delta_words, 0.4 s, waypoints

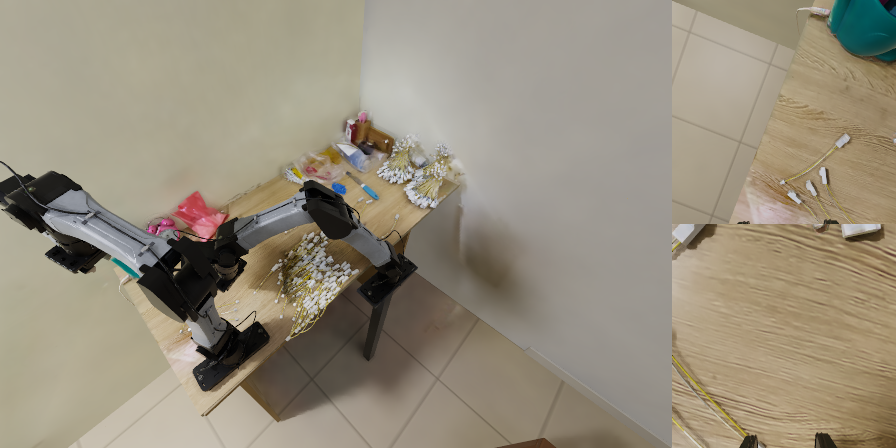R -329 748 445, -34 91 21, 45 -4 89, 27. L -529 534 362, -33 94 14, 39 0 92, 33. Camera 829, 0 75 66, 100 0 0

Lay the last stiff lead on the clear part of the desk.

R right 101 up 20 away 112 tipaway 1 cw 32 tipleft 4 open 1 L away 1 tipaway 0 close 1
